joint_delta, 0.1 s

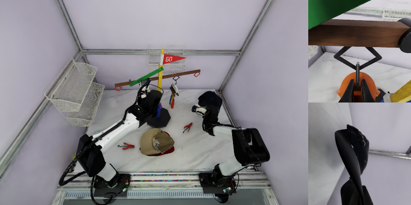R joints 5 91 37 34 27 -82, 435 -340 147, 88 -38 -30, 28 -9 95, 4. L joints -42 88 79 -15 -55 -21, 402 123 333, 94 24 -24, 26 -97 2, 12. Camera -130 74 885, 64 -2 -77, -1 -100 1

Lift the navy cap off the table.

R500500500500500500496 L499496496496499498488
